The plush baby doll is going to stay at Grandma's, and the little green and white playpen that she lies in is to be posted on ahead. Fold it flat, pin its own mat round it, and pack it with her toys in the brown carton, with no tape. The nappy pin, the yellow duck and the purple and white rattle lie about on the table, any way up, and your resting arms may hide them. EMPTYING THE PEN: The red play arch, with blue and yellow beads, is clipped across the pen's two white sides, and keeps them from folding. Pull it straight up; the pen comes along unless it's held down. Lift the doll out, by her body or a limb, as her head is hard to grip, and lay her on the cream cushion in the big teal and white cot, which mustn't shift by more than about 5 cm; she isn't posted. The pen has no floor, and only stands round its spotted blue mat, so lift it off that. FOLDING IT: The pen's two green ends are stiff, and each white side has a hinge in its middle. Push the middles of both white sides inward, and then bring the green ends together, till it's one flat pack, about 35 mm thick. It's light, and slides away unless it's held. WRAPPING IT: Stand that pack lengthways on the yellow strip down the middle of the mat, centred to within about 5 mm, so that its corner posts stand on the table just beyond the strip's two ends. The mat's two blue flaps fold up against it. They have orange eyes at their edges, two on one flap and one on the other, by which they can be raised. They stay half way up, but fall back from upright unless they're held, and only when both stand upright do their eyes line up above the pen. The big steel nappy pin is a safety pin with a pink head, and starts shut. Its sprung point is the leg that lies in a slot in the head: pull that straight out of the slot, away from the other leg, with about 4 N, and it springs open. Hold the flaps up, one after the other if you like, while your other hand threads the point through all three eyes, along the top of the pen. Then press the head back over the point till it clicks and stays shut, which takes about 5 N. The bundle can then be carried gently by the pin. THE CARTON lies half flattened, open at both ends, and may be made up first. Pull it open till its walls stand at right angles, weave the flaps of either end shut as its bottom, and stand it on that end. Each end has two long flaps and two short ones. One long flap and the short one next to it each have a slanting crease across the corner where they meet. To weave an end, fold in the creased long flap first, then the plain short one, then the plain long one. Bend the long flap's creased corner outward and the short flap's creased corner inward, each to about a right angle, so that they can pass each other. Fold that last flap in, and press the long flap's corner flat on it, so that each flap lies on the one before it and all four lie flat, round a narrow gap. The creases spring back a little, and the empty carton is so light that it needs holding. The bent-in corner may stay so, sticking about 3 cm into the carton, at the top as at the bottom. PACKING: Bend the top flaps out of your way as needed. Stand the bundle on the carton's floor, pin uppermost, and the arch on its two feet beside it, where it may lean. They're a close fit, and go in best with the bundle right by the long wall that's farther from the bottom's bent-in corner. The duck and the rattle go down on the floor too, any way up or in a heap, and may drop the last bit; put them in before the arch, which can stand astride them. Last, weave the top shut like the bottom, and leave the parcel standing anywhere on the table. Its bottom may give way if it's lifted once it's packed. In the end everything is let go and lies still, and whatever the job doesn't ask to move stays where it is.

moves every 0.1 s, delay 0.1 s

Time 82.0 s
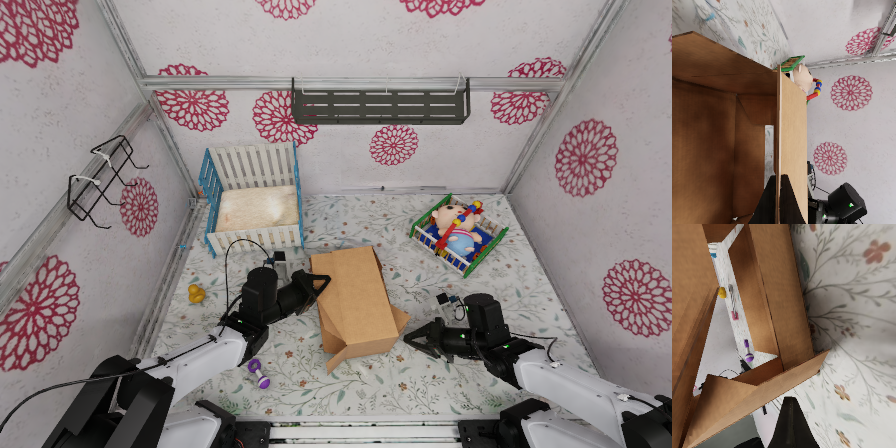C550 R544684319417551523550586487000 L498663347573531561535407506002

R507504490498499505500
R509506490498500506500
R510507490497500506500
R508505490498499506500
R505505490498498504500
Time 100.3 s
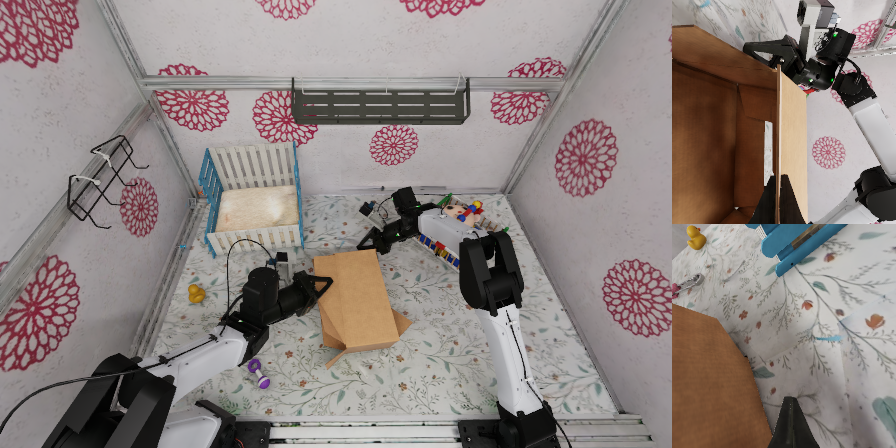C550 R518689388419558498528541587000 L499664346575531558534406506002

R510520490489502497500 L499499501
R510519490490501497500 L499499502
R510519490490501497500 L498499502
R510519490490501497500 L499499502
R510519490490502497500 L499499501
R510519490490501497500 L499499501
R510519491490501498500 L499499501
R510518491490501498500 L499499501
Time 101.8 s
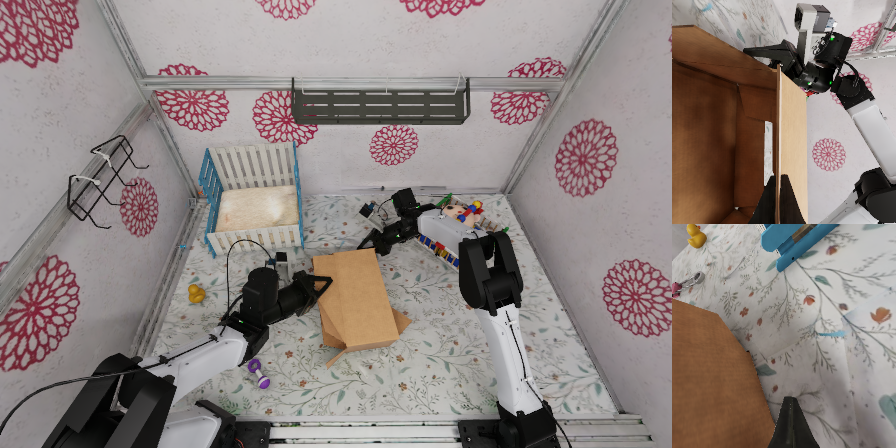C550 R518690387419558497528543586000 L499664346575531559534406506002

R509514495493502498500
R509514495493502498500
R509514495493501498500
R509514495493501498500
R509513495493501498500
R509514495493502498500
R509514495493501498500
R510513492493501498500
R510513488493502498500
R511513485493502498500
R511510483494502498500
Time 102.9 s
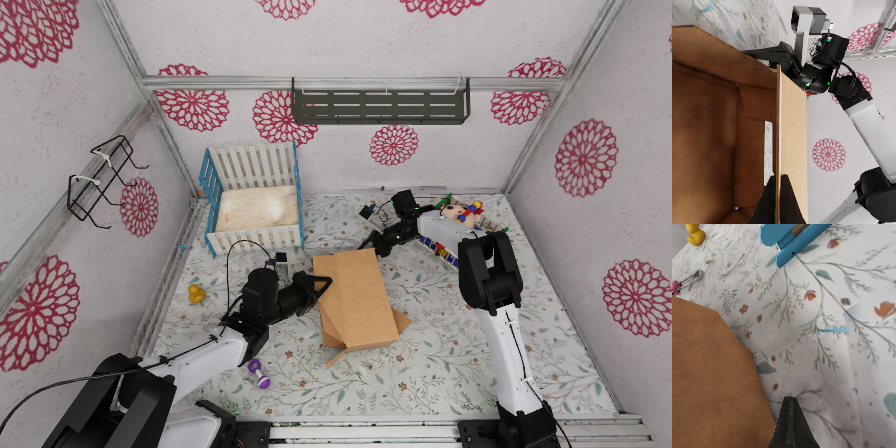C550 R519693386419559495528545585000 L498664346575531559534406506002

R509498486497502499500
R508489489
R507484490
R506485490
R507490488
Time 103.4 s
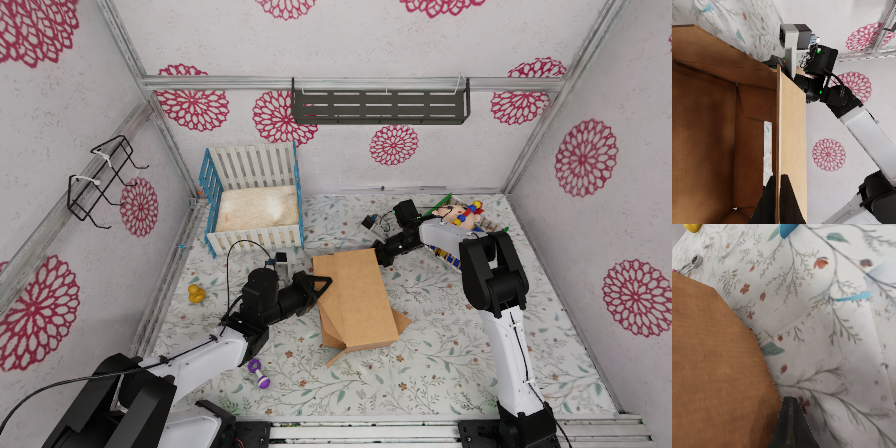C550 R520696381420559494529547583000 L498664346575531559534406506002

R507493485
R507495483497501499500
R506496481496501498500
R506497481495501498500
R506498481494501498500
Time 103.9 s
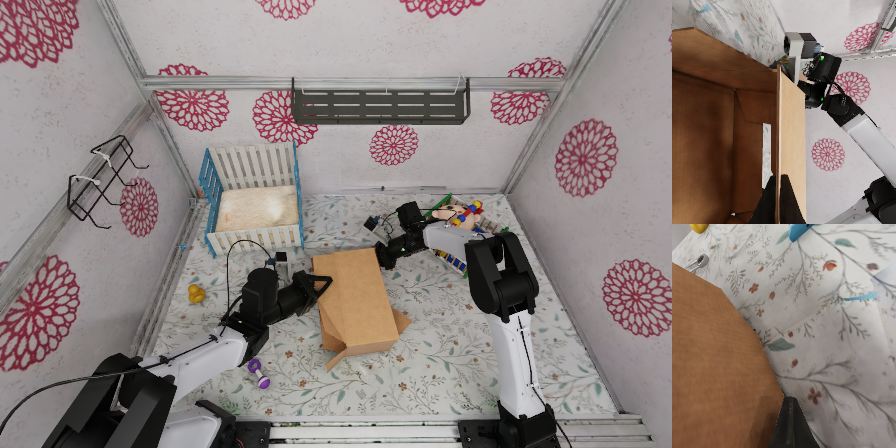C550 R521694378419559497529544585000 L499663346575530559534406505002

R505498482494500498500
R505499481494500498500
R505499479494500498500
R505499478493500498500
R504500481493501498500
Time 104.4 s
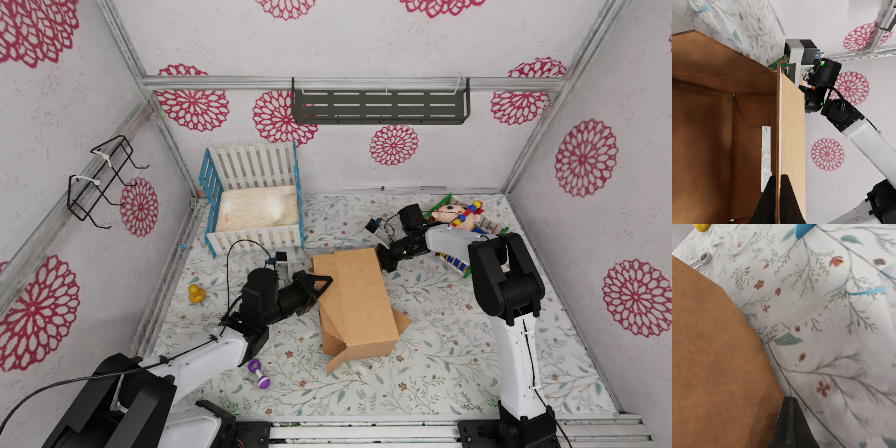C550 R522693376419558498529543585000 L499663346575530559534406505002

R503500485493500498500
R503500486493500498500
R503500485493500498500
R503500486493500498500
R503500485493500498500
R503500485493500498500
R503500485493500498500
R503500486493500498500
R503500485493500498500
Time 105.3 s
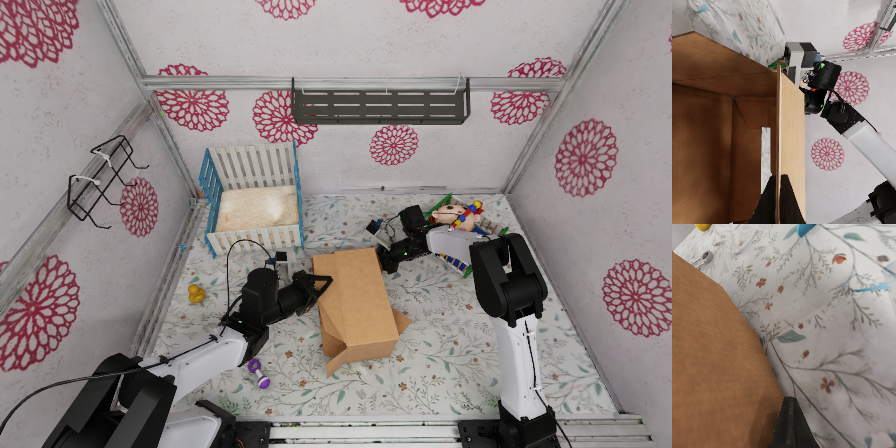C550 R522693375419558498529543585000 L499663346575530559534406505002

R502499487494500498500
R502500487494500498500
R502500488494500498500
R502500488494500498500
R502500488494500498500
R502500488494500498500
R502500488494500498500
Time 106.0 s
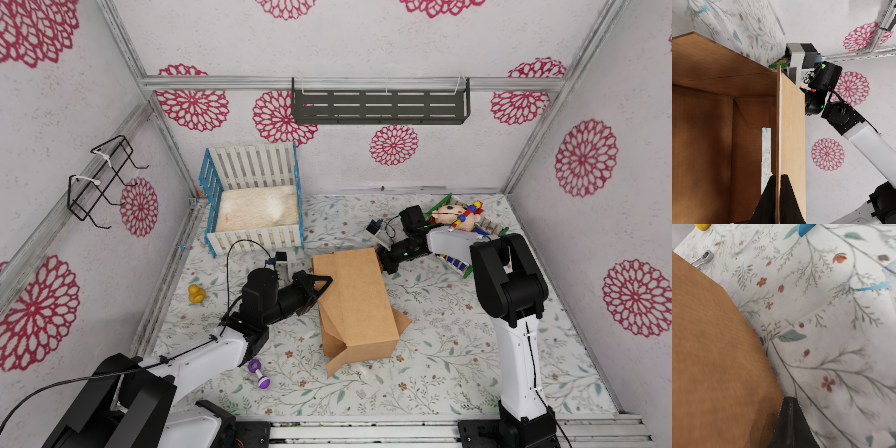C550 R522693375419558498529543585000 L499663346575530559534406505002

R502500489494500498500
R501500491495500499500
R500501494497500499500
R500501495
R499502496
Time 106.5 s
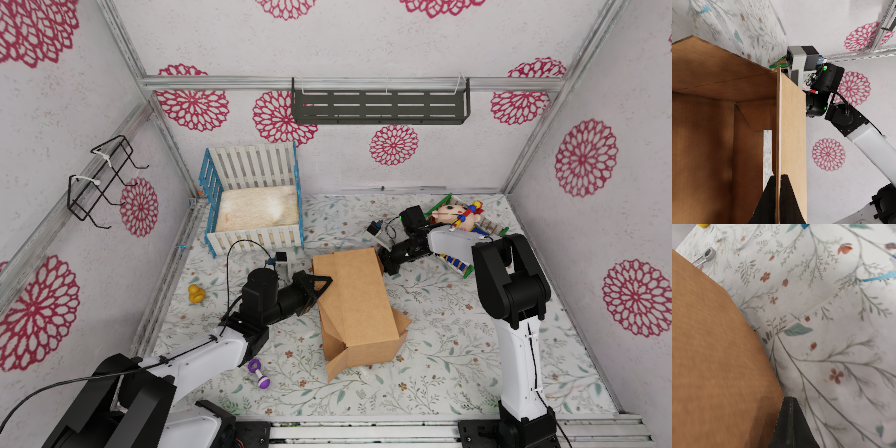C550 R523693373420560496530546584000 L498663346575530559534406505002

R499502496
R499502497
R499501497
R499502497
R499502497
R499502497
R499502497
R499502497
R499501497
R499501497
R499502497
R499502497 L500502500
R499502497 L500504500
R499502497 L500506501
R499502497 L500508501
R507499507499499497500 L500507500
R514496517499499494500 L499507499
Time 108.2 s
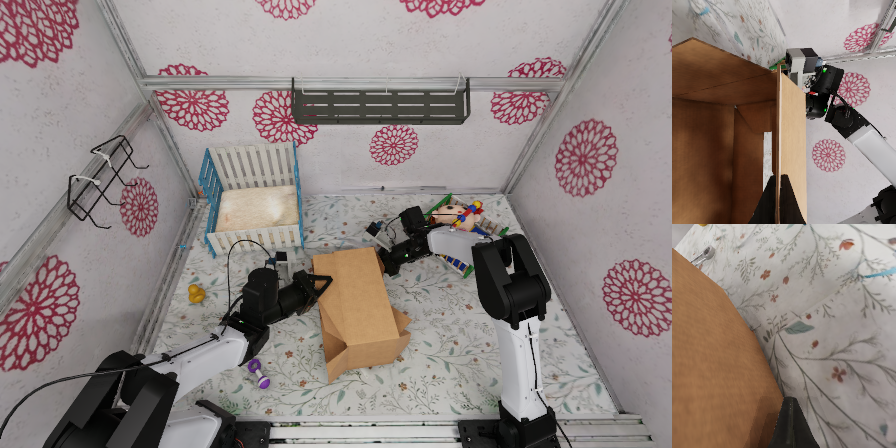C550 R523693372420560495531547583000 L499664347575530560534406505002

R527490516498503492500 L499506498
R540491513497508491500 L499506498
R539503507497508492500 L499506498
R543498502496513494500 L499506498
R540490498497515497500 L499506498
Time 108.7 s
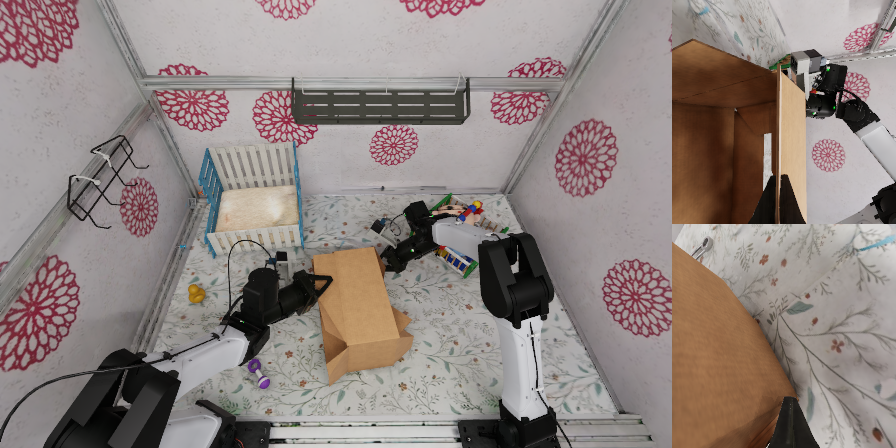C550 R529691370425565490536553577000 L499664347575530559534406505002

R535488489495519501500 L499506498
R530488490494521504500 L499506498
R524491490493523507500 L499505498
R520491491492523510500 L499506498
R519491491492523511500 L499505498
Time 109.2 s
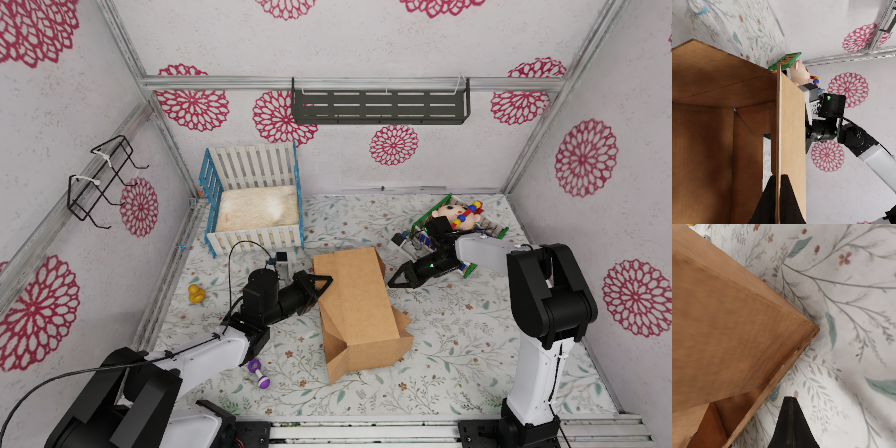C550 R539690356424564493550566556000 L499664347575529560533406504002

R518488493493524511500 L499505498
R518487494494524512500 L499505498
R517487493493524512500 L499505498
R518487493493524512500 L499506498
R518488493493524511500 L499505498
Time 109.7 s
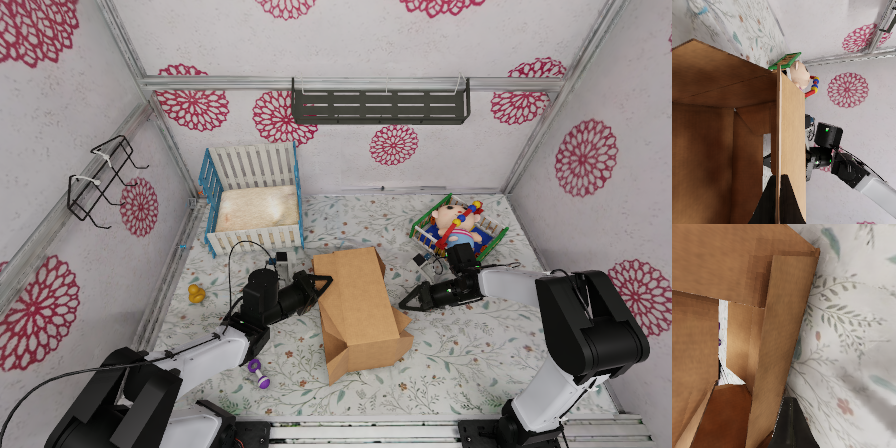C550 R544689342418557500554579529000 L499664347575529560533406504002

R518487493493524511500 L499505498
R518487493493524511500 L499505498
R518488492493524511500 L499505498
R518488491492524511500 L499505498
R513488491496519509500 L499505498
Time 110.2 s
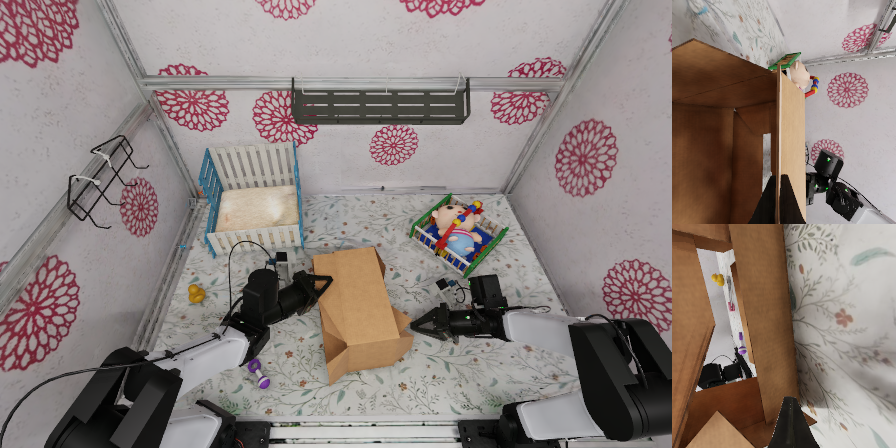C550 R550688326413548513548588495000 L499664347575529560533406504002

R508488492500514506500 L499505498
R505489502504509504500 L499505498
R503491503505506502500 L499505498
R502493503506505501500 L499505498
R501494500507504500500 L499505498
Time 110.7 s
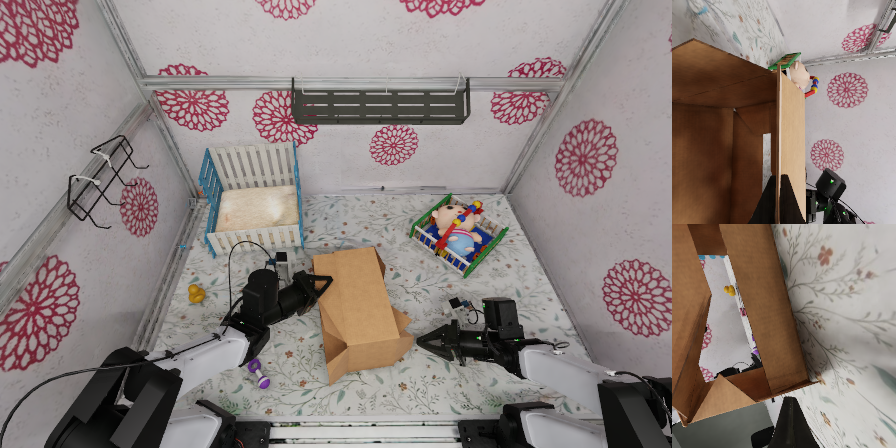C550 R552687317413544520541589481000 L499664347575529560533406504002

R502494502508504499500 L499505498
R504494510508504499500 L499505499
R503496512507505498500 L499505499
R501497512506505498500 L499505499
R499497511506505498500 L499505499
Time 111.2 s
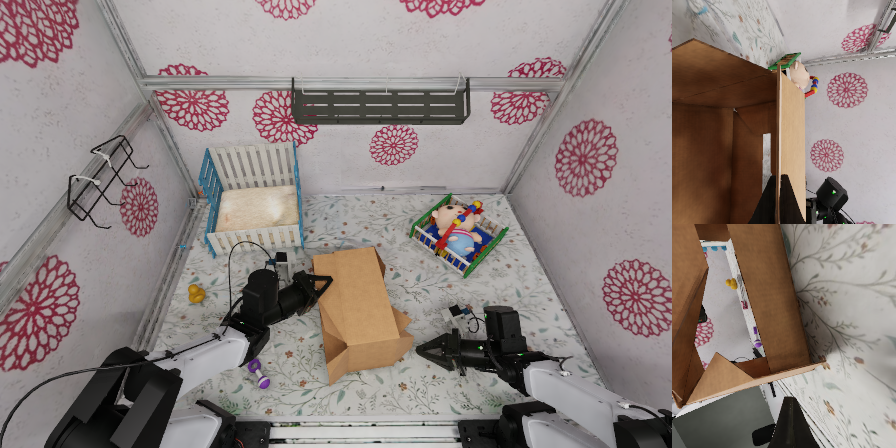C550 R550686312412543519540590482000 L499664347575528560533406504002

R499495514508505498500 L499505499
R499495516508506498500 L499505499
R501494518509506498500 L499505499
R503494520509506498500 L499505499
R504493522509507498500 L499505499
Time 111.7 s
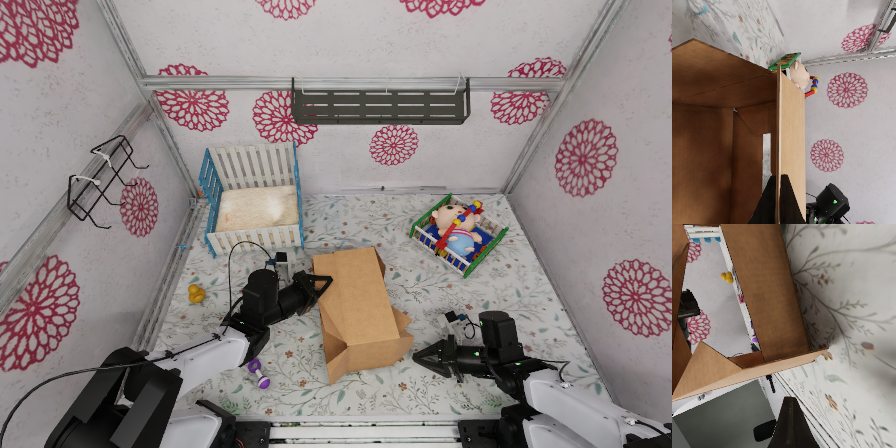C550 R548687309412543517540590481000 L499664347575528560533406504002

R505494521509506498500 L499505499
R505494521510506498500 L499505499
R505494520510505499500 L499505499
R505494520510505499500 L499505499
R505493521510505499500 L499505499
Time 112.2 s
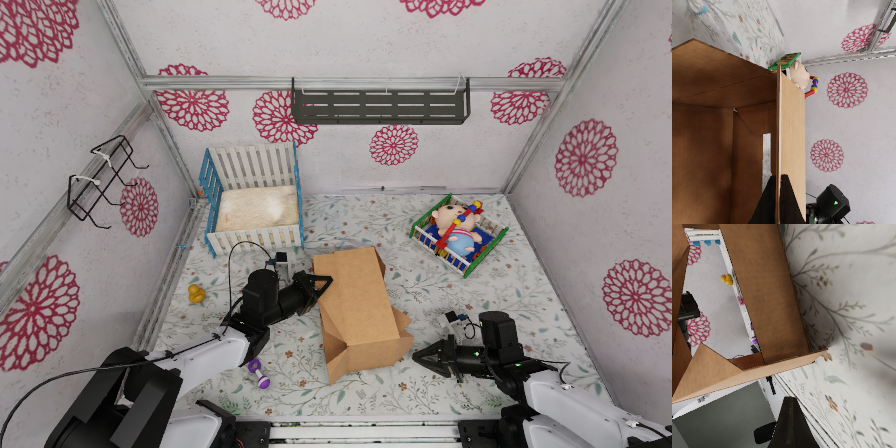C550 R548687309412544518540589480000 L499664347575528560533406504002

R504493521509505499500 L499505499
R504493521509505499500 L499505499
R505493521509505499500 L499505499
R505493520509505498500 L499504499
R505494520509505498500 L499505499
R505493520509505498500 L499505499
R505494520509505498500 L499505499
R505494520509505498500 L499504499
R505494520509505498500 L499505499
R505494520509505498500 L499505499
R505494520509505498500 L499505499
R503493519509504499500 L499504499
R502493516508503499500 L499505499
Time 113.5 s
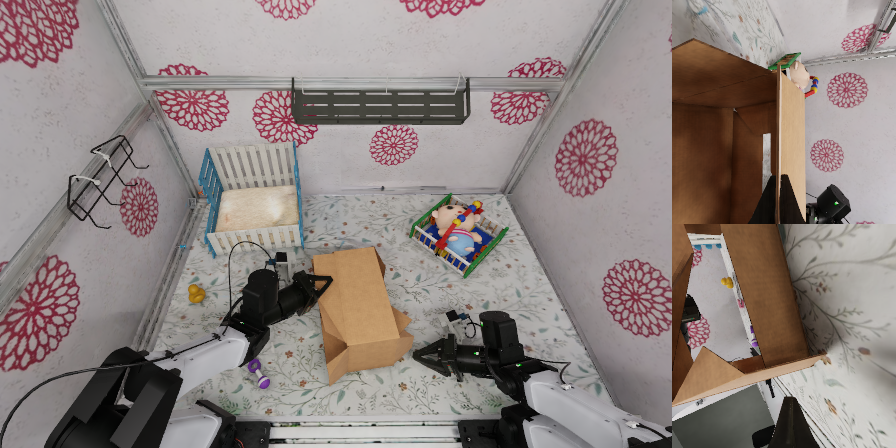C550 R549687311413544521541589481000 L499664347575528560533406504002

R501494512506502500500 L499505499
R501494510505501500500 L499505499
R501494508504501500500 L499505499
R501495507504501500500 L499505499
R500495507504501500500 L499504499
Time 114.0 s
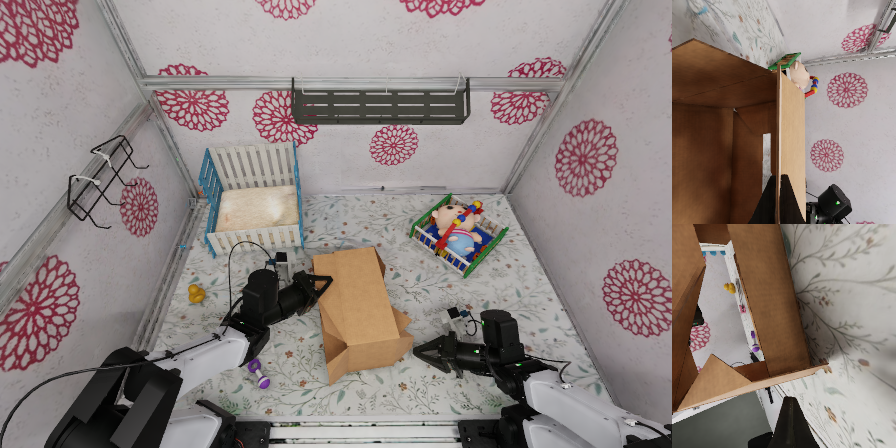C550 R549687312413544523541590483000 L499664347575528560533406504002

R500495507503501500500 L499505499
R500495507503500501500 L499505499
R500495506503500501500 L499504499
R500495506503500501500 L499505499
R500493506504500501500 L499505499
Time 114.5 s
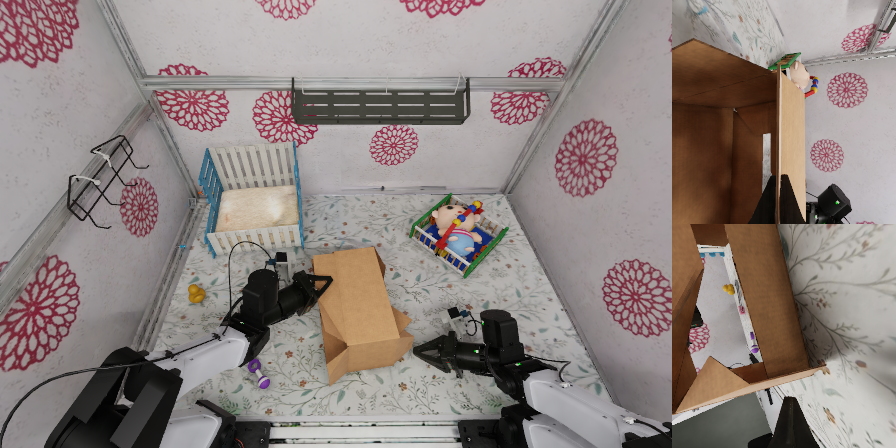C550 R549687313414545524541589483000 L499664347575528560533406504002

R500493506504500501500 L499505499
R500493506504500501500 L499505499
R500494506504500501500 L499505499
R500493506504500501500 L499505499
R499494505503500501500 L499505499
R499494504503500501500 L499504499
R499494505503500501500 L499505499
R499494504 L499505499
R499495504 L499505499
R499495504 L499505499
R499495504 L499505499
R499495504 L499505499
R499495504 L499505499
R499496504 L499505499
R499495504 L499505499
R499496503 L499504499
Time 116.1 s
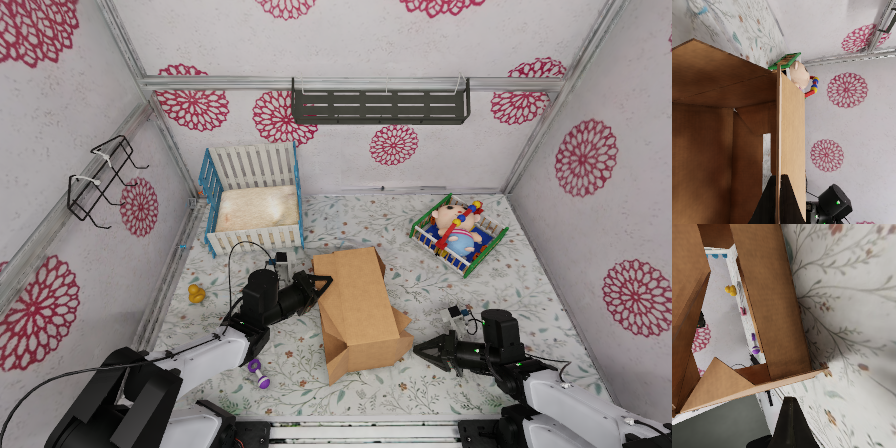C550 R549686313414544525541590485000 L499664347575528560533406504002

R500496503 L499505499
R500496503 L499505499
R498498504 L499505499
R497499505 L499505499
R496500506 L499505499
R495501507 L499505499
R495500508 L499505499
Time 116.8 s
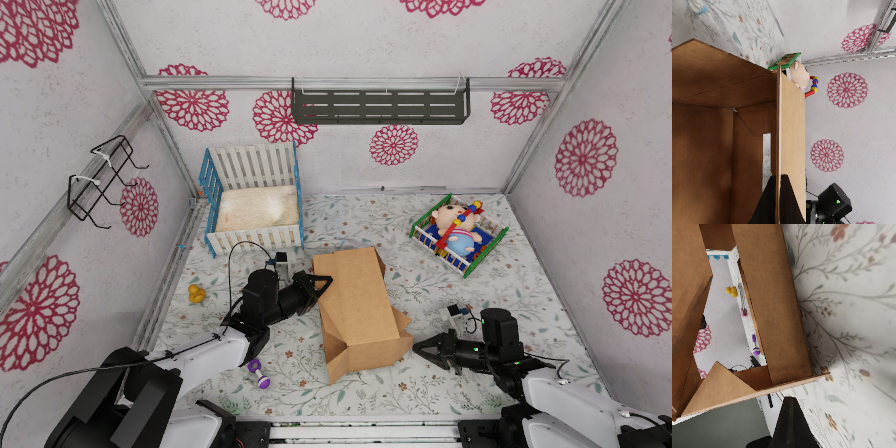C550 R549687314414543525541590485000 L499664347575528560533406504002

R495499510 L499505499
R495497511 L499505499
R494496512 L499505499
R494495513 L499505499
R494494516503501500500 L500505498
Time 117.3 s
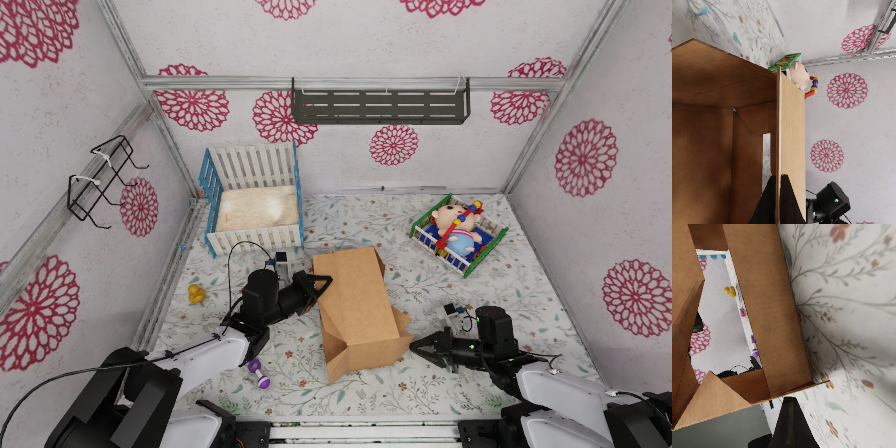C550 R547688315413544524541590483000 L498664347575528560533406504002

R493493517504501500500 L500505498
R493493517504501500500 L500505498
R492492517505501500500 L500505498
R492492517505501500500 L501505498
R491492517505502500500 L501505498
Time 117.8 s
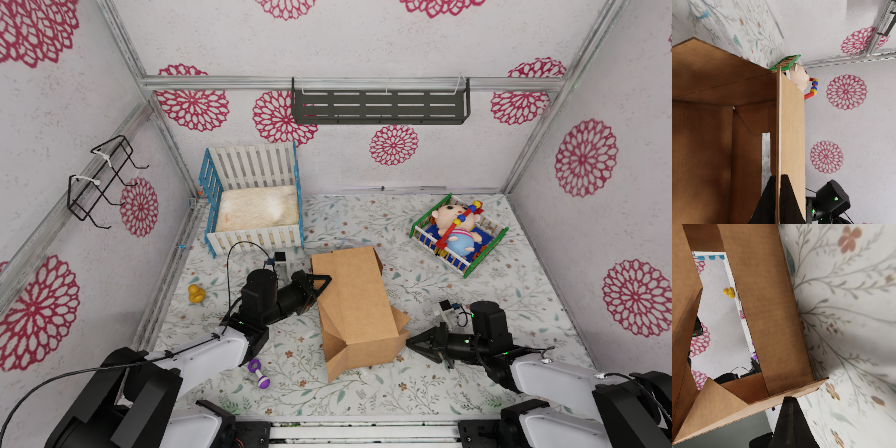C550 R546688318413544523541589482000 L498664347574528560532405504002

R491491517505502501500 L501505498
R491491516505502501500 L501505497
R490491515504501501500 L501505497
R489490514505501501500 L501505497
R489491513504501502500 L501505497
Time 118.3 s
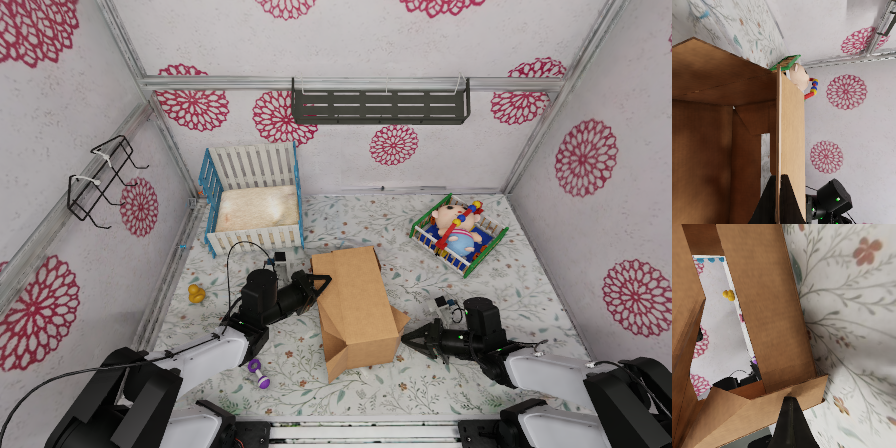C550 R543688320414545523542589483000 L498664347574528560532405504002

R489492511504501502500 L501505497
R489493510503501501500 L501505497
R488493509503501501500 L501505497
R488493508503501501500 L501505497
R487493507503501502500 L501505497
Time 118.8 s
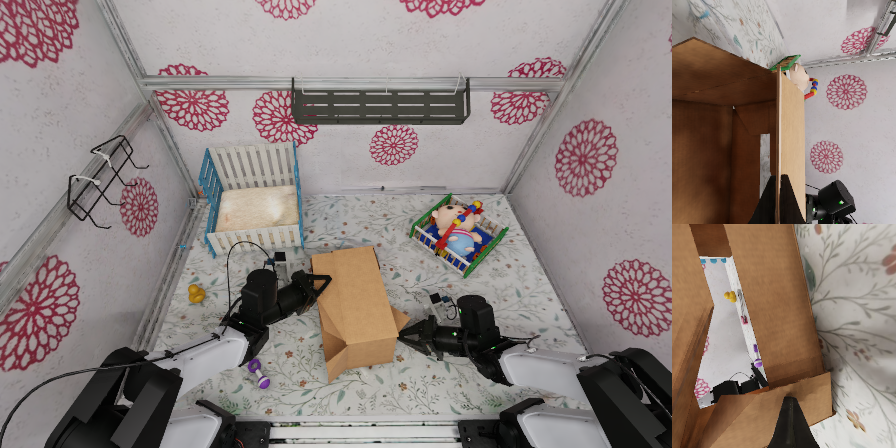C550 R540687322414545524543589484000 L498664347574528560532405504002

R487493506502501502500 L501505497
R489493505502501502500 L501505497
R489493504502500502500 L501505497
R488493503502500502500 L501505497
R489493503502500502500 L501505497
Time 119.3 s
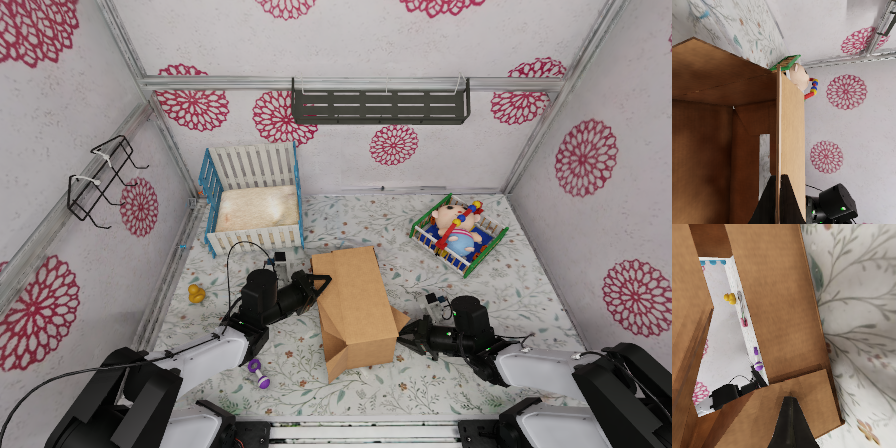C550 R537687322415546525543589484000 L498664347574528560532405504002

R491493503502500503500 L501505497
R493493503502499503500 L501505497
R493493503503499503500 L501505497
R493493502503498503500 L501505497
R493493502503498503500 L501505497
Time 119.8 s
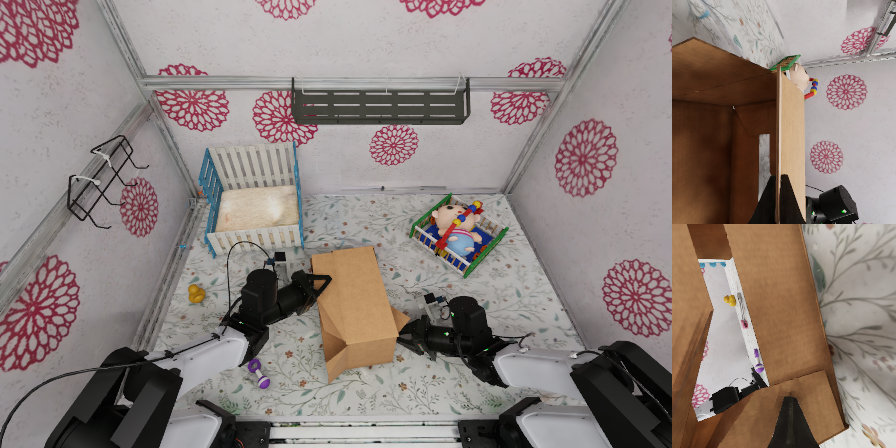C550 R536687322415546526543589483000 L498664347574528560532405504002

R493493502503498503500 L501505497
R493493502502498503500 L501505497
R493493501502498503500 L501505497
R493492501502498503500 L501505497
R493493501502498503500 L501505497
R493492501503498503500 L501505497
R493492501503498503500 L501505497
R493493501503498502500 L501505497
R493492501503498503500 L501505497
R493493501503498503500 L501505497
R493492501503498503500 L501505497
R493492501503498503500 L501505497
R493492501503498503500 L501505497
R493492501503498503500 L501505497
R493493501503498503500 L501505497
R508491503503498503500 L501505497
R523490506503498503500 L501505498
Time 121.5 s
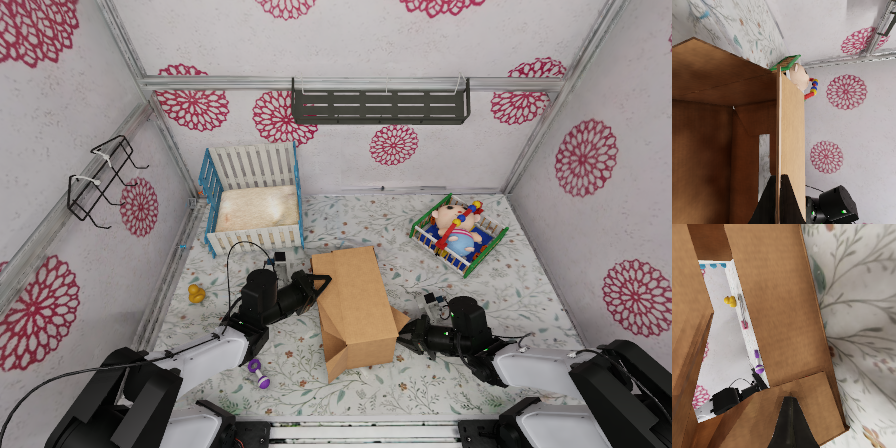C550 R536687323415546527543589483000 L498664347574528561532405504002

R526490504502497502500 L501505497
R532492502501497500500 L501505497
R534496496499495499500 L501505498
R530500493498495499500 L501505498
R520489486497494495500 L501505495
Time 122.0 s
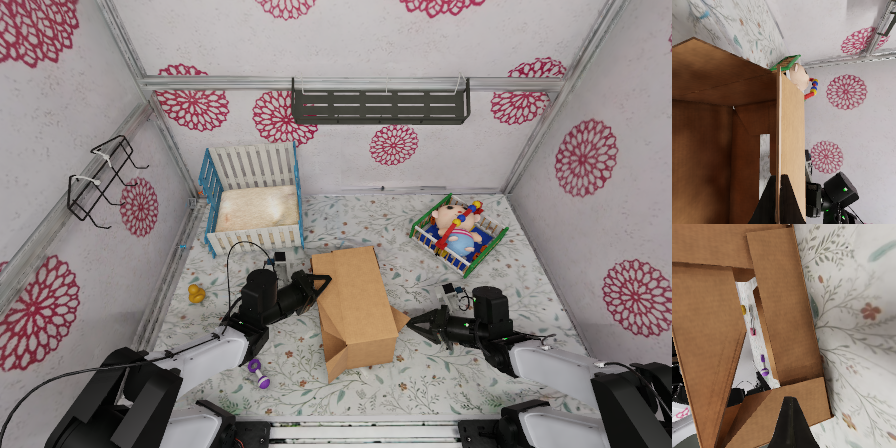C550 R548683329415543532540590486000 L498664347574528561532405504002

R510476479497492491500 L502505492
R506472480498493490500 L502505492
R507471480497495487500 L503505490
R509480477493498484500 L503505489
R510484477491499484500 L503505489498501502498
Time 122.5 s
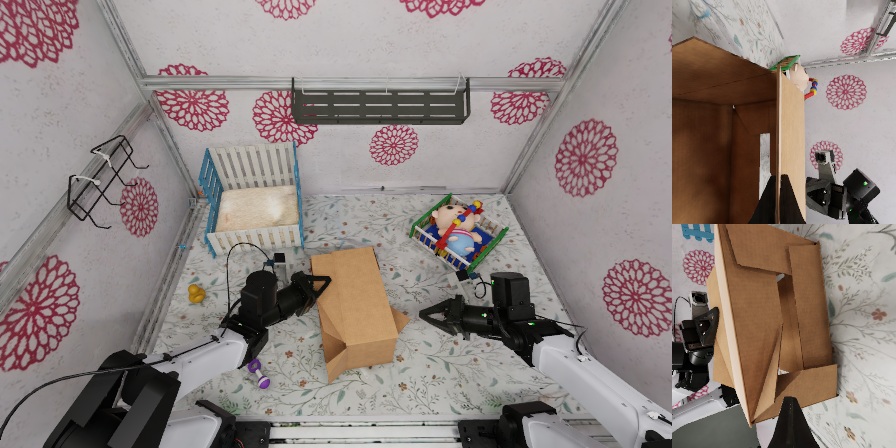C550 R552670328417546531547588496000 L498664347574528561532405504002

R507480478493499483500 L504505488498501502498
R505480479493500482500 L504505487499501502498
R493491482493500486500 L503505489
R486501487494501490500 L503504492
R489511491493503494500 L502505495498502502498
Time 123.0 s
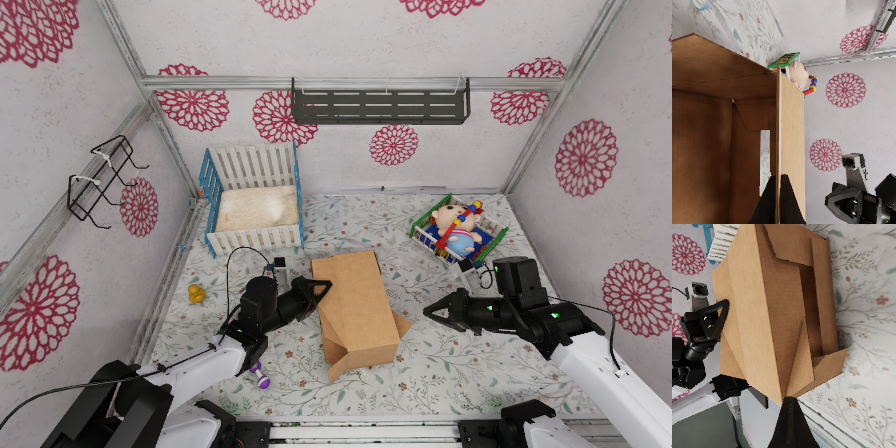C550 R550657323425560528562578499000 L498663344574528561532405504002

R490512497493505496500 L502505495498502502498
R491510501495506497500 L503504495
R488510501496505497500 L502504496
R491510502497505498500 L502504496
R495512503497505498500 L502504496
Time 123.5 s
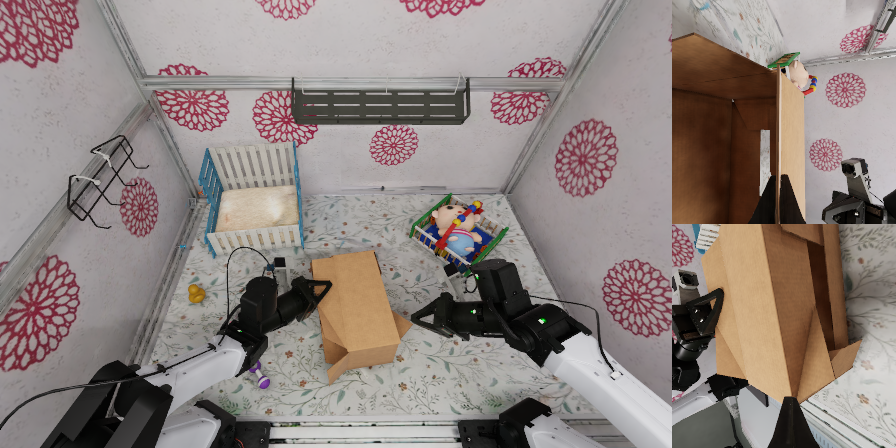C550 R543658320427563525565576496000 L498663344574528561532405504002

R497514502497504498500 L502504496
R497516501497503498500 L502504496
R496516500497503498500 L502504496
R496515500497503498500 L502504496
R498513500497503498500 L502504496
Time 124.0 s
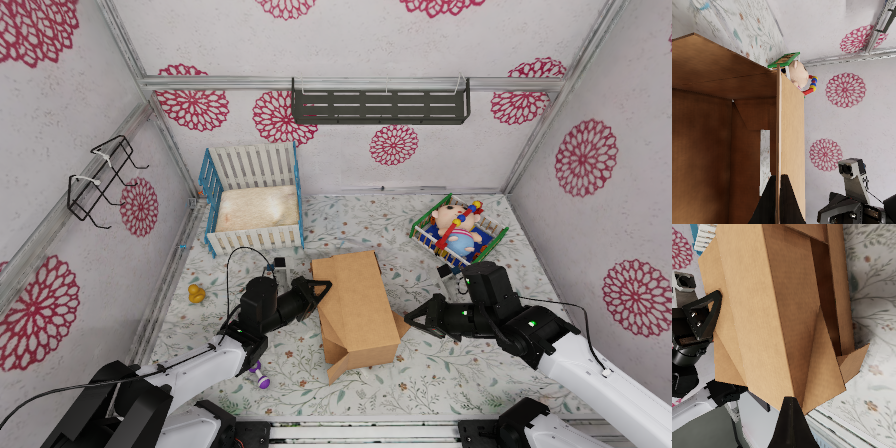C550 R541659321427563526565576495000 L498663344574528561532405504002

R501511500497503498500 L502504496
R503511500498503498500 L502504496
R503511499497502498500 L502504496
R503511499497502498500 L502504496
R503509499497502498500 L502504496
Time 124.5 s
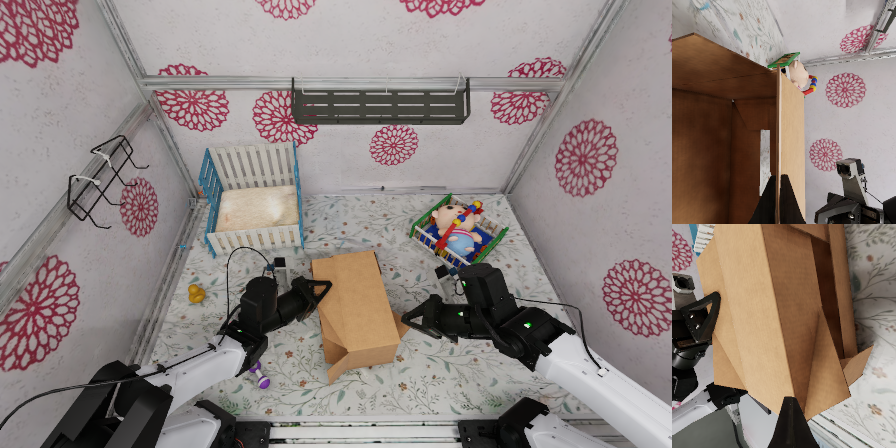C550 R539660321427563527564576495000 L498663344574528561532405504002

R503509499497502498500 L502504496
R504510499497501498500 L502504496
R504510499498501498500 L502504496
R503510499498501497500 L502504496
R503509498498501497500 L502504496
R504509499498501498500 L502504496
R504509498497501498500 L502504496
R504509498497501498500 L502504496
R503509498497501498500 L502504496
R503509498498501498500 L502504496
R503509498497501498500 L502504496
R504509498497501498500 L502504496
R504509498498501498500 L502504496
R503510498497501498500 L502504496
R503510498497501498500 L502504496
R504509498497501498500 L502504496
R504509498497501498500 L502504496
R504509498498501498500 L502504496
R503509498498501498500 L502504496
R503509498497501498500 L502504496
R504510498497501498500 L502504496
R504509498497501498500 L502504496
R504509498497501498500 L502504496
R503509498497501498500 L502504496
R503509498497501498500 L502504496
R504509498497501498500 L502504496
R504510498497501498500 L502504496
R504509498498501498500 L502504496
R503509498497501498500 L502504496
R503510498497501498500 L502504496
R504510498497501498500 L502504496
R504510498497501498500 L502504496
R504509498498501498500 L502504496
R503509498497501498500 L502504496
R503509498497501498500 L502504496
R504510498497501498500 L502504496
R504509498497501498500 L502504496
R504509498497501498500 L502504496
R503509498497501498500 L502504496
R503509498498501498500 L502504496
R504513498497501498500 L502504496
R505517498497501498500 L502504496
R506521497497501498500 L502504496
R507522497498501498500 L502504496
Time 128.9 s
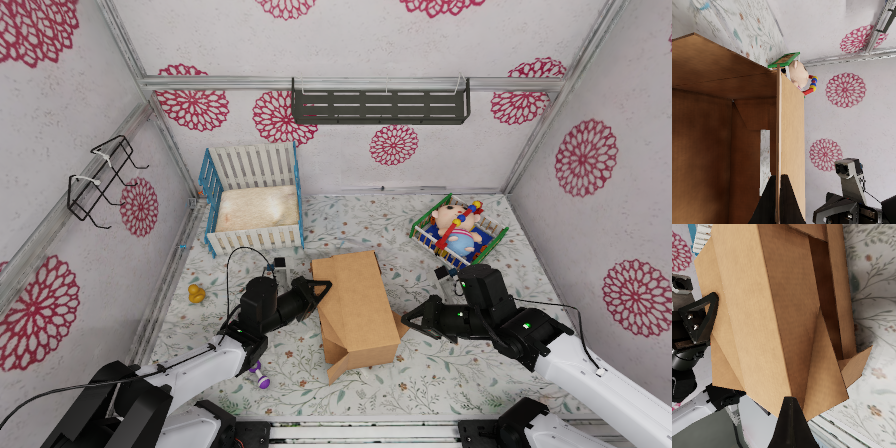C550 R539661321428563527564576494000 L498663343574528561532405504002

R507523495 L502504496
R509523493 L502504496
R506523491 L502504496
R503522491 L502504496
R498521491 L502504496
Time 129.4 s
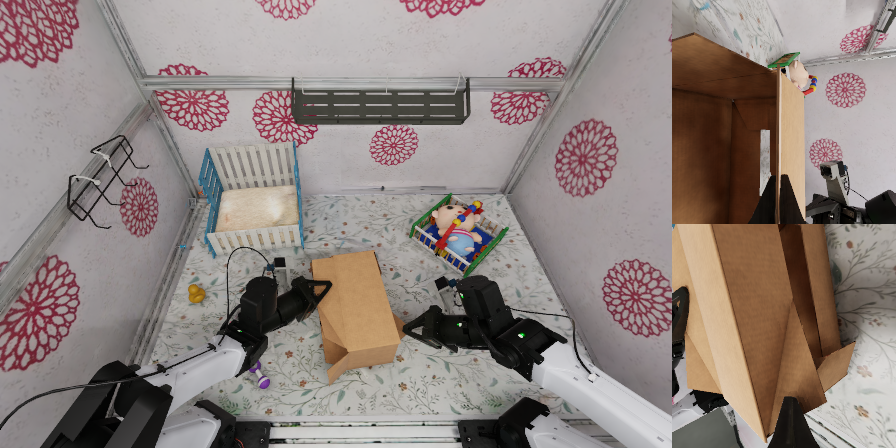C550 R541669319428565526565575492000 L498663343574528561532405504002

R494521491 L502504496
R490516493 L502504496
R488514493 L502504496
R487515490496500499500 L502504496
R490515487494498499500 L502504496
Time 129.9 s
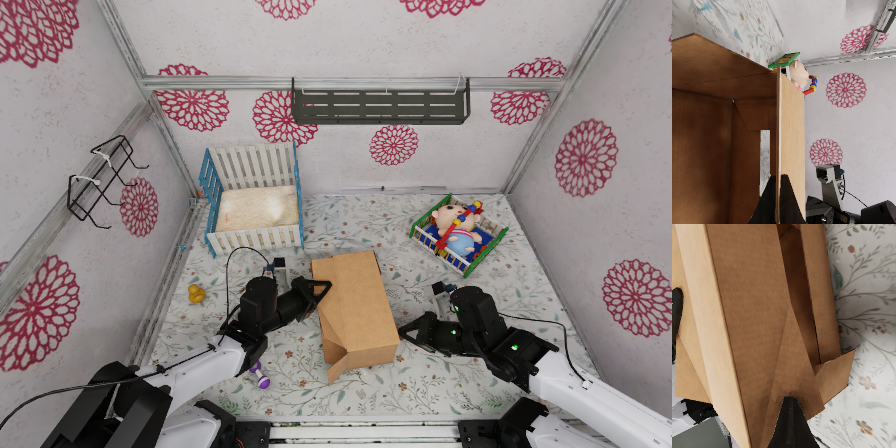C550 R539672319430563533565575495000 L498664343574528561532405504002

R489515485493496500500 L503504496
R488515483492495500500 L503504496
R486516481492494500500 L503504496
R485517479491494500500 L503504496
R484517477491493500500 L503504496
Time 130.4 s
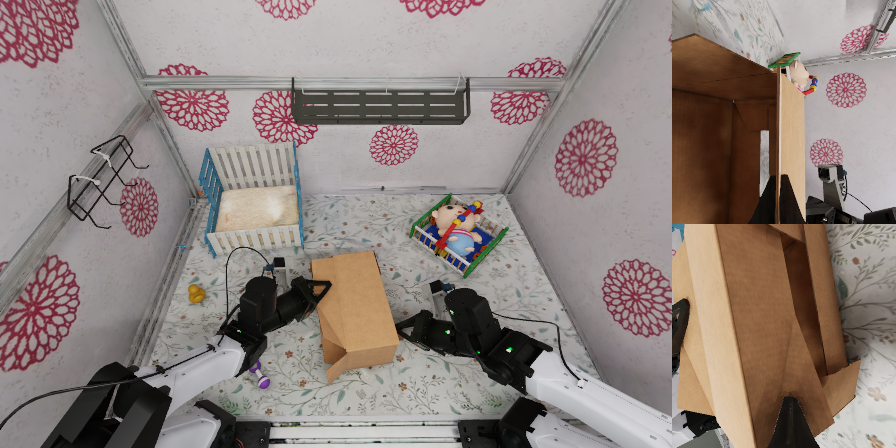C550 R537671321431562538565576495000 L498663343574528561532405504002

R486518476490492500500 L504504496
R488518475489491500500 L504504495
R489518474489490500500 L505504495
R489518474489489500500 L505504495
R489518474490489500500 L505504495
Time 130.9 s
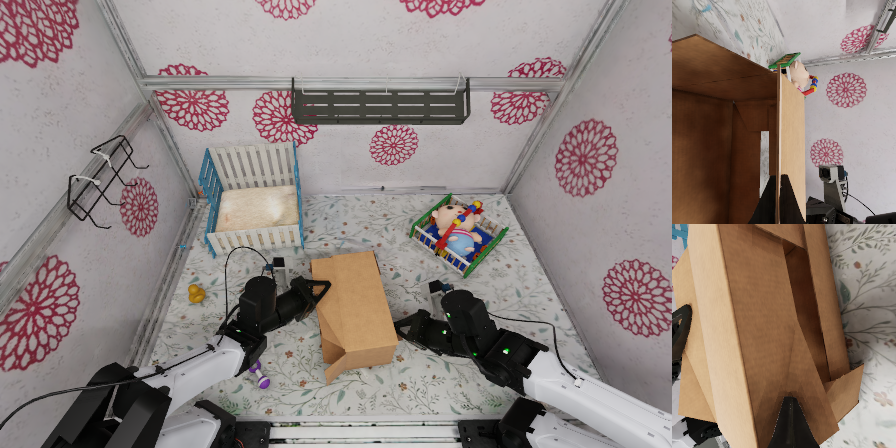C550 R536671321432562540565576493000 L498663344574528561532406504002

R489518474489489500500 L505504495
R489518474489489500500 L505504495
R489518473489489500500 L505504495
R489518473489489500500 L505504495
R489518473489489500500 L505504495
R489518473489489500500 L505504495
R489518473489489500500 L505504495
R489518473490489500500 L505504495
R489518473490489500500 L505504495
R499514481489489500500 L505504495
R509511488489489500500 L505504495
R517508494489488500500 L505504495
R525505500491490499500 L505504495
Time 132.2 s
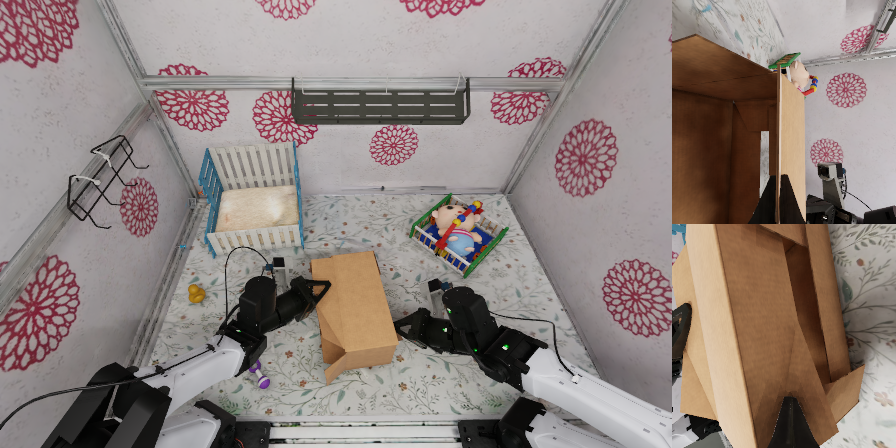C550 R537672322431562536565576493000 L498663344574528561532406504002

R518501499495492499500 L505504495
R508499495497493499500 L505504495
R500505486497493499500 L504504495
R500510484497496499500 L504504496
R500512484498497499500 L505504496
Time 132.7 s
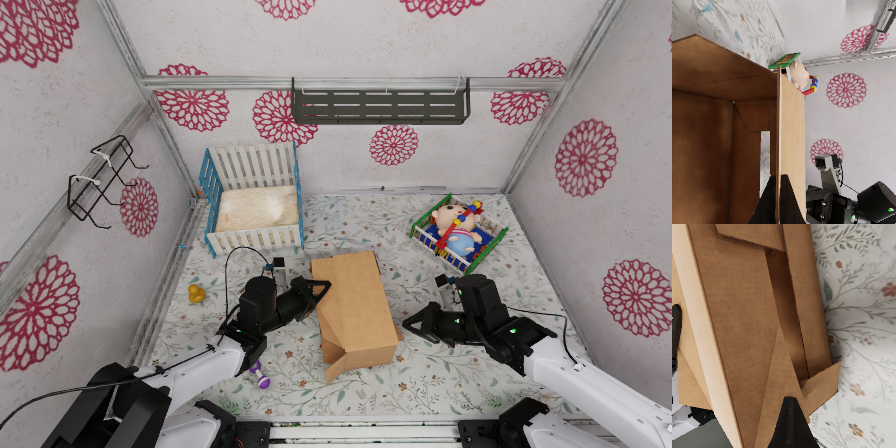C550 R542672323429564529565576492000 L498663343574528561533406504002

R501515482498498499500 L505504495
R502513487 L504504496
R502509492 L504504495
R503506497 L504504495
R503506498 L504504496
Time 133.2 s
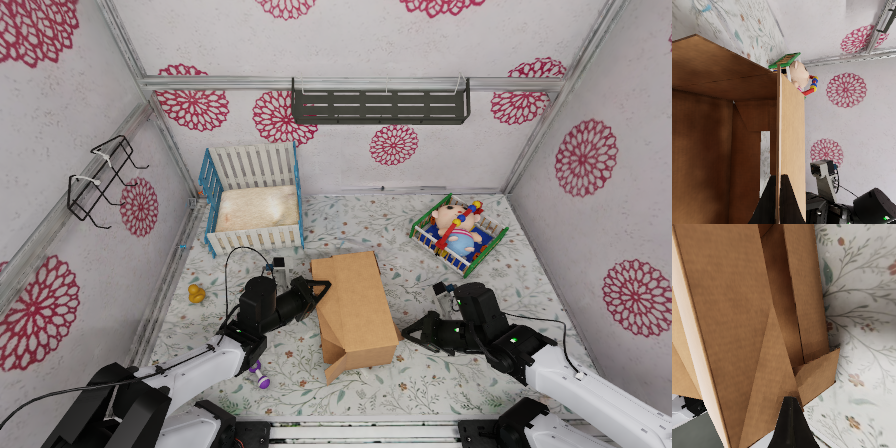C550 R541675319428564526565576494000 L498663343574528561533406504002

R503506497498502498500 L504504496
R504506497498502498500 L505504495
R500507497498502498500 L504504496
R497507496498502498500 L504504496
R493507496 L505504495
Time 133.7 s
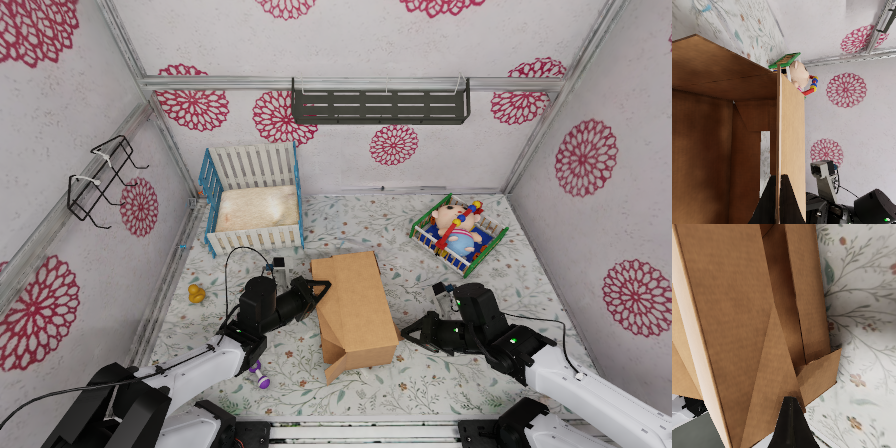C550 R540674318428564526565576494000 L498663343574528561533406504002

R493507497498502499500 L505504495
R492508496498502499500 L504504496
R489509494497500499500 L504504495
R488511491496499500500 L505504495
R488511491495499500500 L504504496
